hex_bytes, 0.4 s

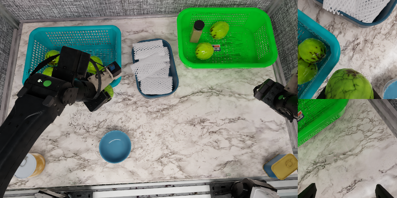R 389 592 184, 10 88 46, 83 18 -53, 80. L -145 594 196, 29 92 27, 62 4 -79, 50. Camera 750, 0 96 28, 100 0 0

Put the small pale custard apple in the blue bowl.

65DA3F7287177DF8F52396CF9DB7C57F67D87968BD
